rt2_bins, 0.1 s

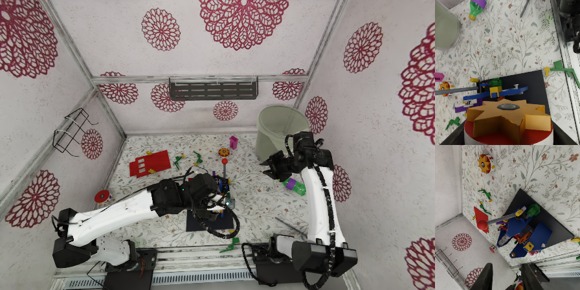R 257 -255 301, 41 49 -77, -71 -36 -61, 31. L 141 -56 255, 25 -54 -80, -91 14 -38, 72. Camera -116 -46 884, 65 -3 -76, -4 -100 0

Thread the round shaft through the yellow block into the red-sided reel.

0 125 122 125 127 131 121 175 131 128 128 127 130 130 173
